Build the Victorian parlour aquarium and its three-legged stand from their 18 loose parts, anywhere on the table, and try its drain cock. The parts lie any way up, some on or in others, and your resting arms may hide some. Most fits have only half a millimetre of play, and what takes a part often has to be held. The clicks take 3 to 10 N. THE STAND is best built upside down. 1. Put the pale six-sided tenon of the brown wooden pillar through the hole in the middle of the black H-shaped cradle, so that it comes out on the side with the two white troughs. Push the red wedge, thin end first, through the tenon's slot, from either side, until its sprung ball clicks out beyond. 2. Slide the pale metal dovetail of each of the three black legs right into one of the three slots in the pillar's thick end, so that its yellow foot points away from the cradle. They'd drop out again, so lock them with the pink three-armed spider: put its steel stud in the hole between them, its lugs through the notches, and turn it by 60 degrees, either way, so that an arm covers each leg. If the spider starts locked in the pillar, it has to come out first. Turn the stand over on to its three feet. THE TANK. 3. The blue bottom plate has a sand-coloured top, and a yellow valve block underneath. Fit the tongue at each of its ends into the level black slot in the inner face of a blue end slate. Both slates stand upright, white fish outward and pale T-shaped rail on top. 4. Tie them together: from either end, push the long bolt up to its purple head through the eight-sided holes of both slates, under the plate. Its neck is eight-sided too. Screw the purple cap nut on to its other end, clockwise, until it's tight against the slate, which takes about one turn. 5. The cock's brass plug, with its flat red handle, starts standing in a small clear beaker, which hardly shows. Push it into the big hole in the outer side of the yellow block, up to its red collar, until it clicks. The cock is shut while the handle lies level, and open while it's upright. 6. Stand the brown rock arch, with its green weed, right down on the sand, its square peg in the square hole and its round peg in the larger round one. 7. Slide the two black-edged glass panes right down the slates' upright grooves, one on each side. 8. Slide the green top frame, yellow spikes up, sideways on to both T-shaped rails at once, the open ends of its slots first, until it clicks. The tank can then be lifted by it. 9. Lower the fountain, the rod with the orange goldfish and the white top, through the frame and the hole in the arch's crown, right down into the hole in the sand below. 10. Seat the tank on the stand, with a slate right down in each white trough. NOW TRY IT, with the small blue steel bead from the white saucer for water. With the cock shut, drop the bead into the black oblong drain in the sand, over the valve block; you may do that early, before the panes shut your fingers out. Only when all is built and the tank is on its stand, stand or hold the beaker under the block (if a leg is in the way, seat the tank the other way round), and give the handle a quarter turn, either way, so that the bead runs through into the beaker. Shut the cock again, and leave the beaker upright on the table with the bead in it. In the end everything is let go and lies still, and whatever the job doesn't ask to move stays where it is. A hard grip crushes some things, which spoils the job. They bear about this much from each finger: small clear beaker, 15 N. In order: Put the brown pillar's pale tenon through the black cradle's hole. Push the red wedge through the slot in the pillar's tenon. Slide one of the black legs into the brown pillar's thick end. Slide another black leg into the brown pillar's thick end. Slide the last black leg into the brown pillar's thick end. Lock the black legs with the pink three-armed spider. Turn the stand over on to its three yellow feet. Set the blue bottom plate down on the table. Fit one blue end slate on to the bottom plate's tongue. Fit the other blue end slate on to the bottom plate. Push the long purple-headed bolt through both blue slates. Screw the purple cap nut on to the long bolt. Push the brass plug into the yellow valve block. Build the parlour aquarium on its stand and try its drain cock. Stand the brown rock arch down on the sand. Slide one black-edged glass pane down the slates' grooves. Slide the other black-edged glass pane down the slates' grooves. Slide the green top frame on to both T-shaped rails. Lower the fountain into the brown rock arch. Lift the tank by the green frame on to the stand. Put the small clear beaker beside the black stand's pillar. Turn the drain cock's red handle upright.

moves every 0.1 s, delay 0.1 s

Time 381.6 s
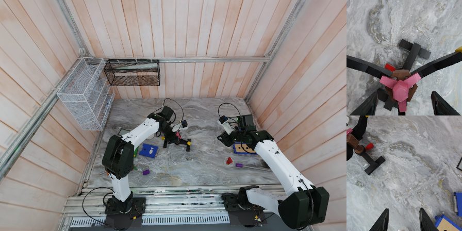C551 R567675358465579550581499558041 L505691367546588513527500404074

L507511507
L506508506
L504505506
L503503506
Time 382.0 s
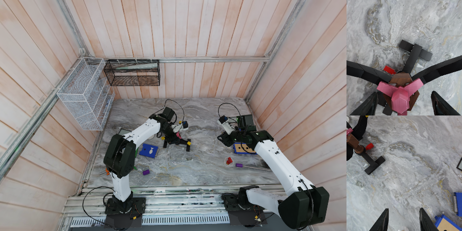C551 R567675358465579550581499558041 L506694368546588513527500404074

L503502506
L503502505
L503502505
L502502505
L502502505
L502502505
L502502505
L503502505
L502502505
L502502505
L502502505
L502502505
L502502505
L502502505
L502502503
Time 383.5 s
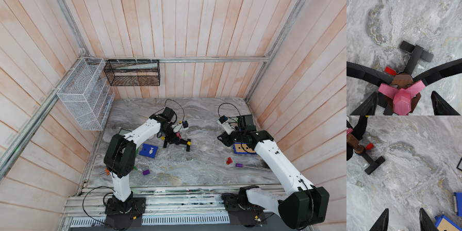C551 R567675358465579550581499558041 L506694368546588514528501404074

L501500502
L501499502
hold
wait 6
L500499501500500500460
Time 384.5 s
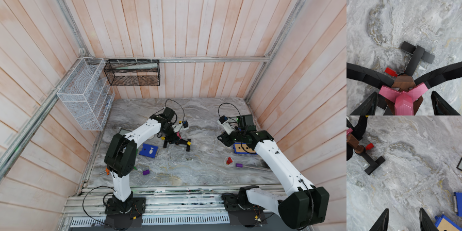C551 R567675358465579550581499558041 L507695369546588514529500404074

L500499501500500500460
L500499501500500500477
L500498501500500500488
L500498501500500500488
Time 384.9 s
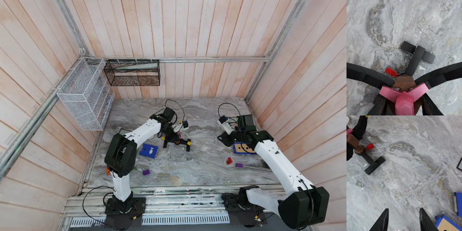C551 R567675358465579550581499558041 L507695369546588514529500404046

L500498500500500500488
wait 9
R497499499495504505500 L500488500
R494497498490509510500 L500477500
R491496496486512514500 L501467500501501499490
R489497492482514517500 L504459501503502497490
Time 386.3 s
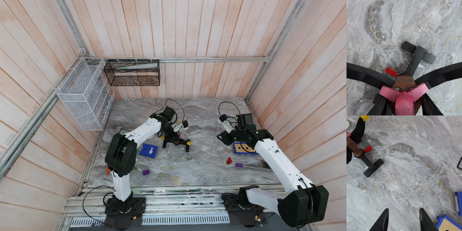C551 R566673360464579549585506553041 L506692368543589512529499404046

R488499489480515518500 L508459497507508494490
R488500488479515519500 L510461493509512493490
R488500487478516518500 L513467488512517492490
R487499487477516518500 L516464487514520490490
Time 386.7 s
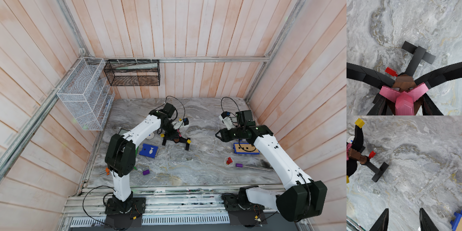C551 R563672359458580543589526538041 L506688368543590511524500403046

R488498488477516517500 L519462487516522487490
R487498487477516517500 L519465486517523486490
R487499486476516517500 L520469486517523486490
R487499486475516517500 L521471487518523486490
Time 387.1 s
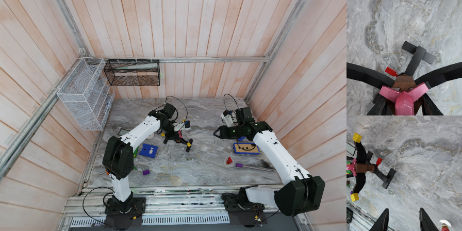C551 R561670358453580537588543519041 L508684365548587511509507401046

R488498487475516516500 L522469488519523485490
R487498487475516515500 L522467489520522484490
R487498486475515515500 L522465489520522484490
R487498486474515515500 L523464489520522484490
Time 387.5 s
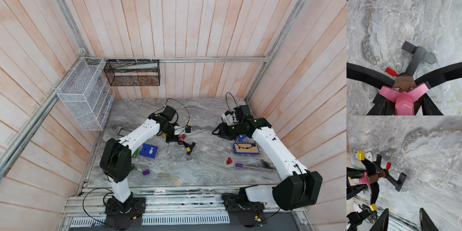C551 R558669357448580529583556495041 L511684361554584509493516402046

R488498486474516514500 L523465489521523484490
R488497486473516513500 L523466488521523483490
R488497486473516513500 L522466487521523483490
R487496486473515513500 L522465487521523483490
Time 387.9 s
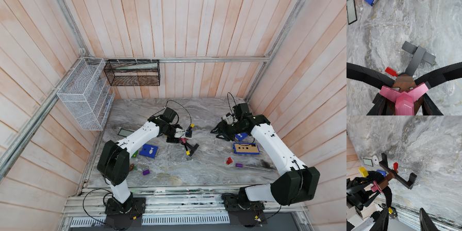C551 R555667357442578522571562467041 L515682358561579508475529407046

R487497485472515512500 L523463488521522483490
R487497485472515512500 L522462487522522482490
R487497485472515512500 L522463487522522482490
R487497484472514511500 L521463486522522482490
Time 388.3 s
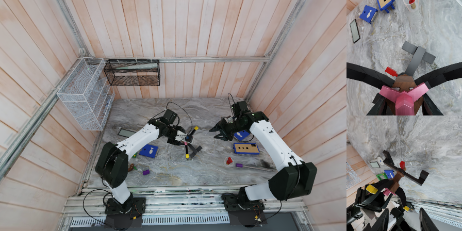C551 R552666356437576515558559444041 L518681355566575507463541417046

R486496484471514511500 L522462486522522482490
R486495485471514510500 L522462486523522482490
R485497485470514510505 L521462485523522481490
R485499485470514510505 L521461485523522481490
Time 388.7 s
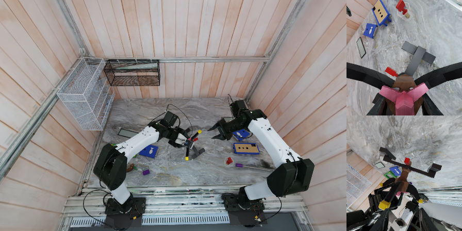C551 R550664355433573509545551427042 L521680352571571505454552428046

R485503486476510508500 L519462487520520482490
R486505487482507505500 L517462489518517483490
R487507489487503504500 L515464490516514484490
R489509490490502503500 L513466490514512485490
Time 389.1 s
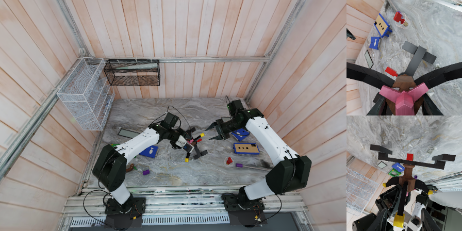C551 R545664353429571504534539414046 L524678350575566503448562441046

R491511491491501503500 L512466490513512485490
R491513490492501502500 L512465490513512485490
R492512491492500502500 L512465491512511485490
R494510491493500502500 L511466491510509486490
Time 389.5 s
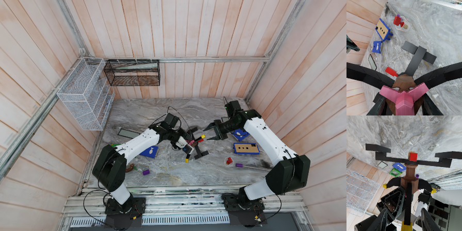C551 R543665353428570504532537413046 L525678349577564502447566447046

R496508491494500501500 L510467492509508487490
R497508490494499501500 L509467492508507487490
R498508489494499501500 L508468492508507487490
R499508490494499501500 L508467492508507487490
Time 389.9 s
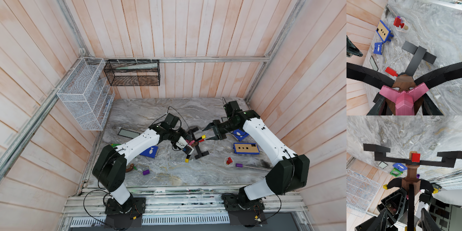C551 R543665354428569504531537413046 L525678349577564502446566448046

R499508490494499501500 L508468493508507487490
R499508489494499501500 L509467493508507487490
R499508490494499501500 L509468493508507487490
R499508489494499501500 L509468493508507487490
R499508490494499501500 L508468493508507487490
R499508489494499501500 L508468493508507487490
R499507489494499501500 L508468493508507488490
R499508489494499501500 L508468493507507488490
R500500500500500500500 L500500500500500500490
hold
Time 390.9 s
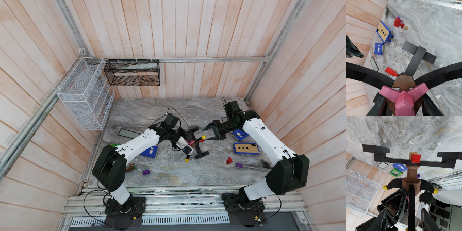C551 R542666354428569505531537412046 L525678349577564502446567448046

hold
R500501497 L503492500502501497490
R501502496 L505487501504502494490
R501502496 L506485501504502494490
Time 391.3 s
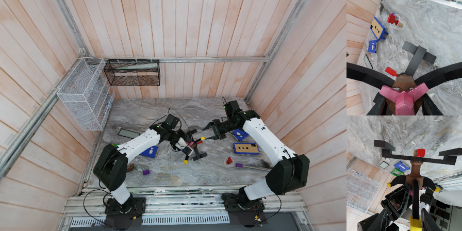C551 R542665354428569506530539413046 L524681349574567501444563446046

R501502496 L506485501504502494490
R501505491495499500500 L507480500505503492490
R500508486492499500500 L509474499506504489490
R500509484491499500500 L510469498508505487490
R501510483490498500500 L512463497509506485490
R500510484491498500500 L511465496508506486490
R500509485492498500500 L510462494508507485490
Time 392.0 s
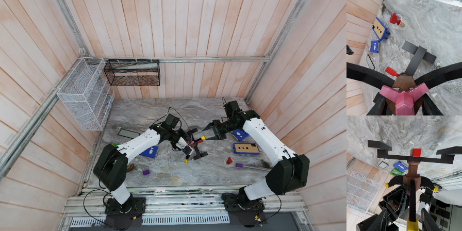C551 R543666353428570504531536412046 L524679350575566503445565447046

R500509487493498501500 L510461492508507485490
R499509488493498501500 L510460492509507485490
R499508488494498501500 L509463493508507486490
R499508488494498501500 L509464492508507486490
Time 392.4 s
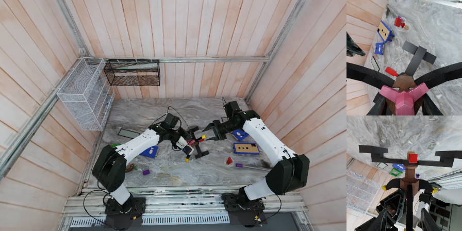C551 R543666353428570504531536412046 L525677349578563503447568449046

R499508488494498501500 L509465492508507486490
R499508488494498501500 L509464492508507485490
R499508488494498501500 L509463491509508485490
R500507490494499501500 L508465491508507486490
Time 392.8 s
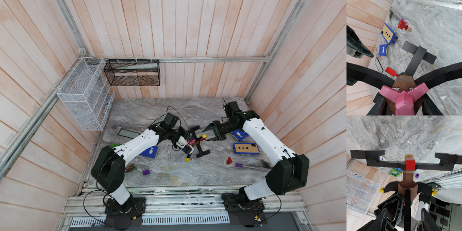C551 R543667352428570502531534411046 L526674349580560503449571452046

R500503493496499500500 L507468492507507488490
R499501496 L507471492507506489490
R499501498 L506472493506506489490
R499500498 L506472493506506489490
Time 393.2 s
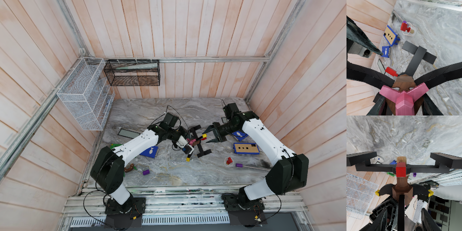C551 R543668350428569499531531410046 L526673349581559503450572452046

L506472493507506489490
L506472493507506489490
L506472494507505489490
L506473493507505490490
L506473493506505490490
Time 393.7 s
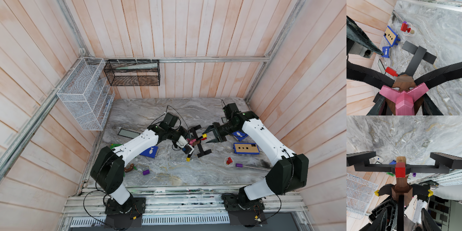C551 R542668350428569499531531410046 L527673349581558503450572453045

L506473493506505490490
L505473493506505490490
L505473493506505490490
L505473493506505490490
R500500500 L500500500500500500490
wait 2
